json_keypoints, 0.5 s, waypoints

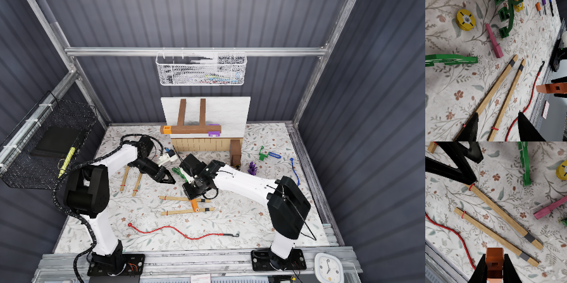R 233 28 122, 15 37 -92, 53 -81 -24, 15. L 305 122 99, -18 -69 -70, -60 -49 63, 40. Camera -131 -53 891, 64 -2 -77, -2 -100 0
{"right": {"points": [215.7, -16.3, 231.8, 224.0, 42.6, 126.1, 243.0, 13.9, 117.5]}, "left": {"points": [326.6, 204.6, 183.4, 286.9, 107.3, 118.0, 323.1, 136.9, 79.9]}}

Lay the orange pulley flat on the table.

{"right": {"points": [174.3, -16.3, 248.0, 180.1, 4.3, 129.5, 197.2, -6.0, 130.2]}, "left": {"points": [326.5, 204.6, 183.4, 286.7, 107.2, 118.2, 323.2, 137.1, 79.7]}}
